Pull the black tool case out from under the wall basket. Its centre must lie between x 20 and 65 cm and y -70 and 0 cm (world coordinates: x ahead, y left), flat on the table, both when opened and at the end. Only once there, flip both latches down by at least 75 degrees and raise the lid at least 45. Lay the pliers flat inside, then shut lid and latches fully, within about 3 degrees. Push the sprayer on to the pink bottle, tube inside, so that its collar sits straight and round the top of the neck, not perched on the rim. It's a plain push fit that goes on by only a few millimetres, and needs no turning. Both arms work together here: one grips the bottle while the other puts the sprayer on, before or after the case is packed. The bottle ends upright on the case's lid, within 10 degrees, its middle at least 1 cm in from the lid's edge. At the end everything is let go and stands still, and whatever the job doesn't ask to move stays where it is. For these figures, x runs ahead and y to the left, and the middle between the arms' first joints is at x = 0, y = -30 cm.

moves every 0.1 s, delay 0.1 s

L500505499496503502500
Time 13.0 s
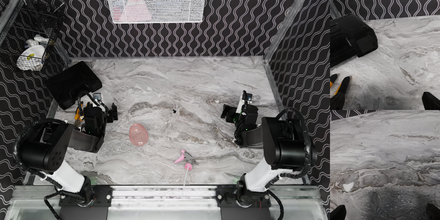C559 R578706373508548587598512484094 L422698374487535593599509510094

L501509498493505504500
L498513499487509508492
L495513500484512511492
L491505505484513513490
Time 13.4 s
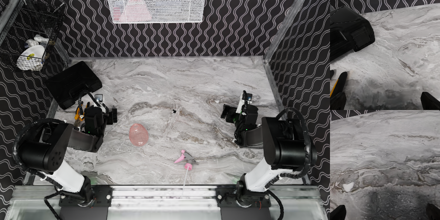C559 R578706373508548587598512484094 L421702373490544589599515503086

L490500507485514513494
L489499508484515513492
L488500506484515514495
L488501505483516514492
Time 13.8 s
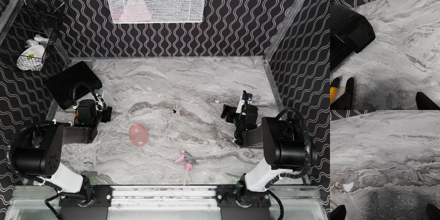C559 R578706373508548587598512484094 L417702377494555584596527490076

L489501504483516514494
L488500504483516514491
L488501504483515513494
L487504503481515513492
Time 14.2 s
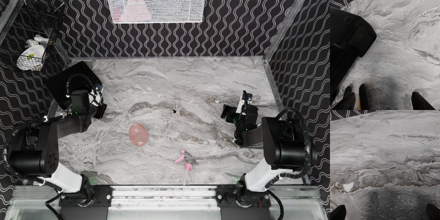C559 R578706373508548587598512484094 L412700380496564576589537474066

L486508501480515513495
L486510500479515513492
L486509499479515513494
L486508500480515513491
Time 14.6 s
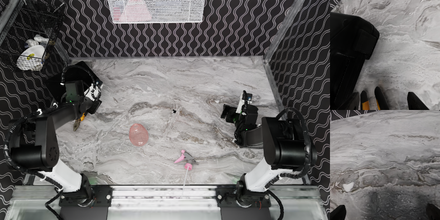C559 R578706373508548587598512484094 L407699384495575566580543457056

L486507499480514513494
L485506501481513513493
L484504504482513513500
L483504507486510510500
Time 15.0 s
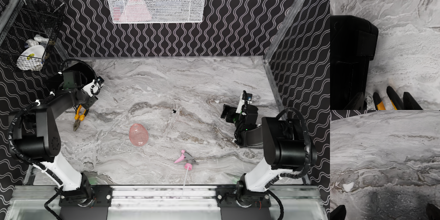C559 R578706373508548587598512484094 L404699388494583555567544441046

L483505507489507508500
L485506505491505505500
L487507504493503504500
L488506504495501502500
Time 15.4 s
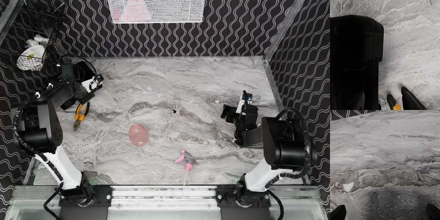C559 R578706373508548587598512484094 L400700392492586550561544434046

L489505504497500501500
L490505504
L490504505
L491503506
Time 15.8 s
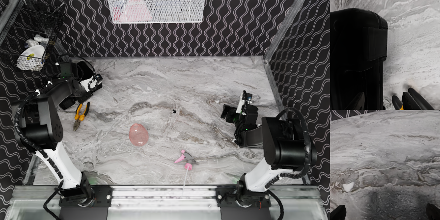C559 R578706373508548587598512484094 L397701393491587549560544433046

L492502506
L494502503
L496502501
L497502499
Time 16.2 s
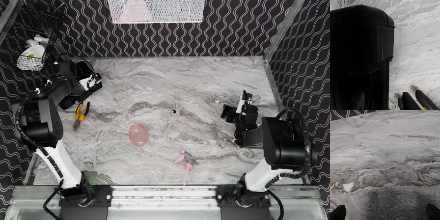C559 R578706373508548587598512484094 L396701395491586549560544434046

L498502499
L498502499
L498502499
L498502500
hold
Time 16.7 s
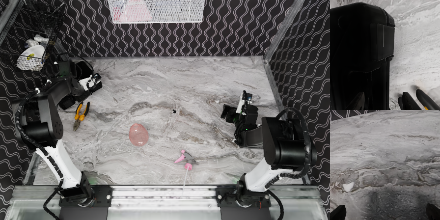C559 R578706373508548587598512484094 L395701395491587548560544433046

hold
hold
hold
hold
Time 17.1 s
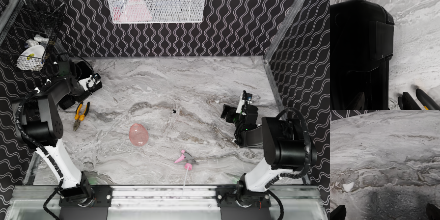C559 R578706373508548587598512484094 L395702394491587548560543433046

hold
L500501501
L499502501
L498504504
L497506507502500501500
L494513508501499501500
L492519508
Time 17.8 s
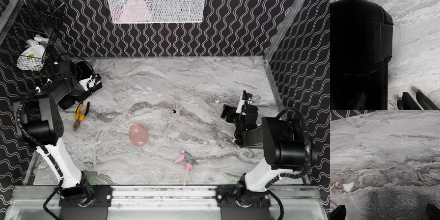C559 R578706373508548587598512484094 L395704395492588547560542432046

L493515507
L495507505
L497499505
L498497504
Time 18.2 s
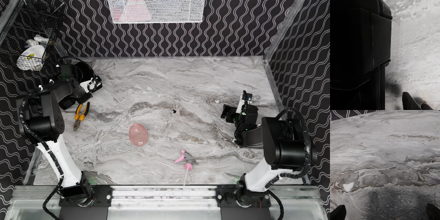C559 R578706373508548587598512484094 L394709396491588546561541432046

L496495503502500501460
L494493502502500501460
L496495499500500500475
L497496499500500500476
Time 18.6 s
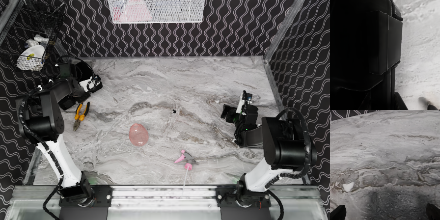C559 R578706373508548587598512484094 L393708397491587548560543433025

L499492494498499500476
L501487490496499500476
L505468493498499500490
L508449498502499501490
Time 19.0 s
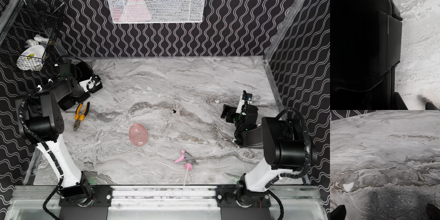C559 R578706373508548587598512484094 L393708396492589545560540431025

L507450501504499501490
L504453504506499502490
L502457508509499503490
L500459512510500504490
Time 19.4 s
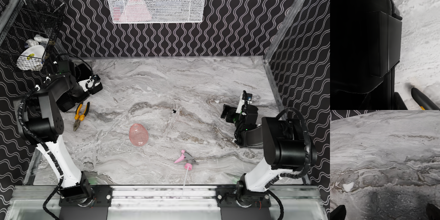C559 R578706373508548587598512484094 L395705393494592539562534429024

L500459513511500505490
L500459513511500505490
L499461514511500505490
L496464516512499505490
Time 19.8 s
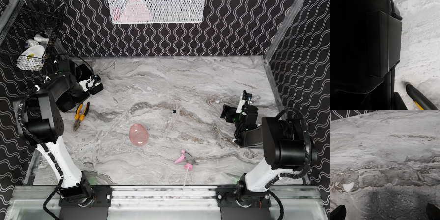C559 R578706373508548587598512484094 L396703391495592538561533428024

L493470517512499504490
L492479515509498504490
L494490512506499502490
L496498507503499501490
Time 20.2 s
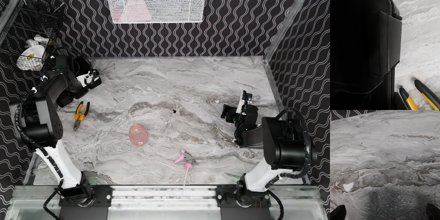C559 R578706373508548587598512484094 L396695395492589546561541432024

L498503503
L499505501
L500505500
L500505500
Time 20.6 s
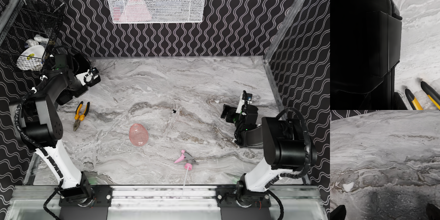C559 R578706373508548587598512484094 L395694396491587548561543433024

L501505499
L500505499
L501505499
L511506496498497499490
L522506493498493498490
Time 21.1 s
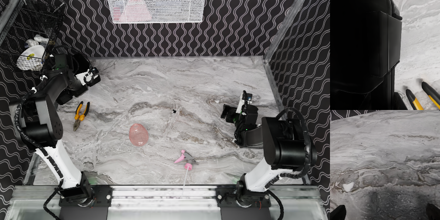C559 R578706373508548587598512484094 L395694396491587548561543434024

L534506490497493498490
L544506487496495498490
L547502485496496498490
L544499483497496498490
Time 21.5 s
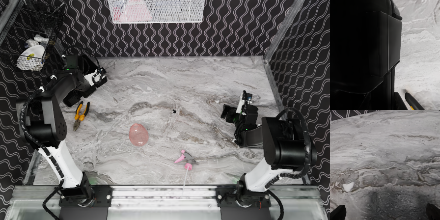C559 R578706373508548587598512484094 L408697396491588546564541435024

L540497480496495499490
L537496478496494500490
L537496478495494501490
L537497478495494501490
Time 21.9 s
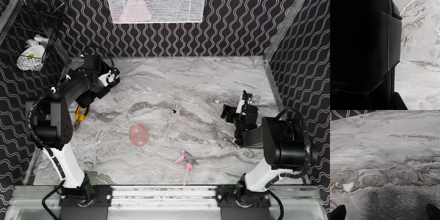C559 R578706373508548587598512484094 L423696394493589546566538435024

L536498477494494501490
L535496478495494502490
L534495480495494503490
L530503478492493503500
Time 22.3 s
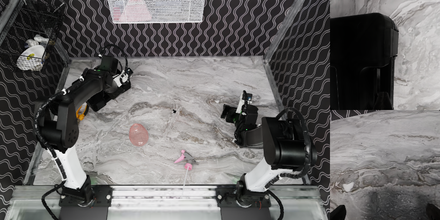C559 R578706373508548587598512484094 L437692393494587549567540437000

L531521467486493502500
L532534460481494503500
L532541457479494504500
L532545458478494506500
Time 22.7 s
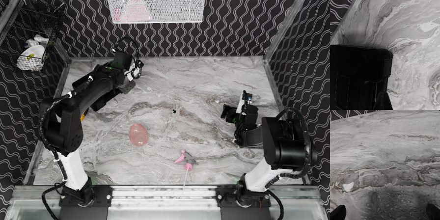C559 R578706373508548587598512484094 L454683394496582558571543444000

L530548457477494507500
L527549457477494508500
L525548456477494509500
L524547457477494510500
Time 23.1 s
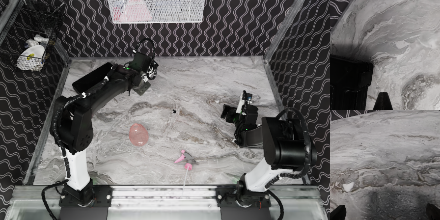C559 R578706373508548587598512484094 L468684392496582557572541445000

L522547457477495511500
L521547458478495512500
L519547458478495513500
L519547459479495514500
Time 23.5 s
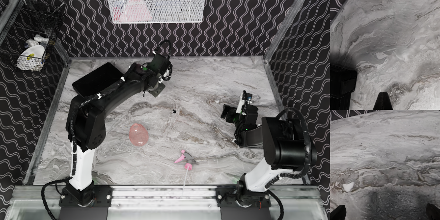C559 R578706373508548587598512484094 L485684389498583555574538445000

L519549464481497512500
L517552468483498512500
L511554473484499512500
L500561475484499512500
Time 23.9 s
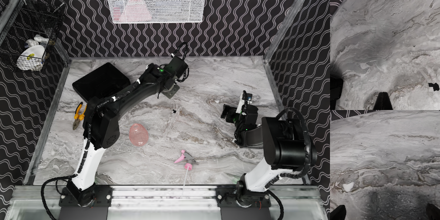C559 R578706373508548587598512484094 L500685388501583556576536446000

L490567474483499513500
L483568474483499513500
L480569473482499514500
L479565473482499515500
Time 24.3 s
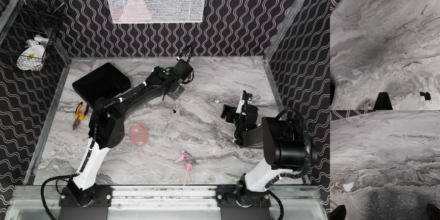C559 R578706373508548587598512484094 L502689388502583556576535446000

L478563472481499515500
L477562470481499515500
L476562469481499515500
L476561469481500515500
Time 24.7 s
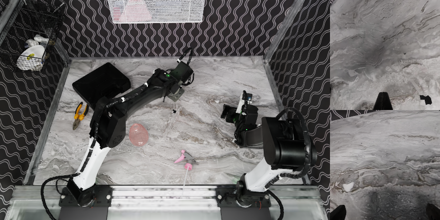C559 R578706373508548587598512484094 L502692388501583556576535446000

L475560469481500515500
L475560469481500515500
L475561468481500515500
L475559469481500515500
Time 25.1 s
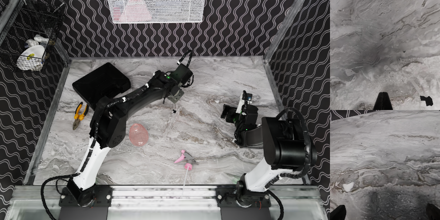C559 R578706373508548587598512484094 L502694388500583555576536446000

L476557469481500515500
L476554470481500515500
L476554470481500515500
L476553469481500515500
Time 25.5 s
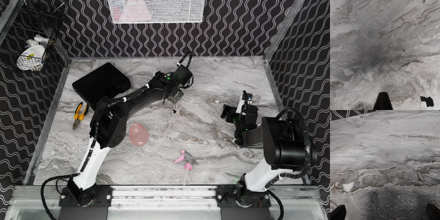C559 R578706373508548587598512484094 L501696388500584555576536445000

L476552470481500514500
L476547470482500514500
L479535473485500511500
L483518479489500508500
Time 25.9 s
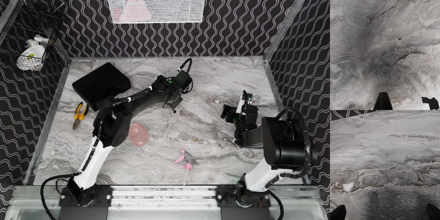C559 R578706373508548587598512484094 L498708383493589546573536442000

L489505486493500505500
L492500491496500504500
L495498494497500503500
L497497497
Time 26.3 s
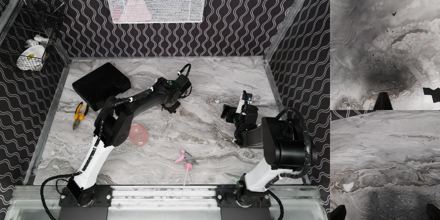C559 R578706373508548587598512484094 L495710380489591541571536440000

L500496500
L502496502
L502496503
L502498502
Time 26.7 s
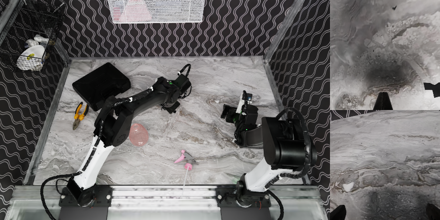C559 R578706373508548587598512484094 L495709380489591540571536439000

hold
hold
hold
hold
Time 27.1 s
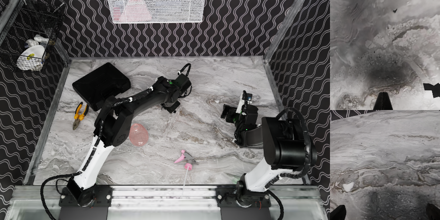C559 R578706373508548587598512484094 L496708380489591540571536440000

hold
L499498503501502497514
L498496507502504493507
L485491509502507489508
L474480512502510485500
L466466517504509482512
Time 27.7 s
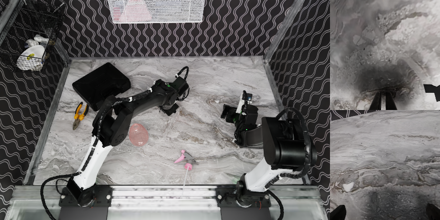C559 R578706373508548587598512484094 L491712378494593537570530435010

L464464519505508482509
L468469515505509483505
L470474509503510484508
L470476507503510485508
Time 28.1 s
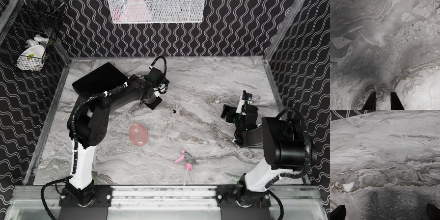C559 R578706373508548587598512484094 L476706383508592537572520434022

L469476507503510485500
L468474507504510485508
L467474507504510485508
L468474505504510485500
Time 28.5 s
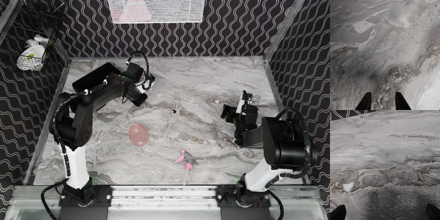C559 R578706373508548587598512484094 L463702385521591535572510431034

L468475505504509485507
L468475505504509486507
L468475505504508486500
L470479506505507488500
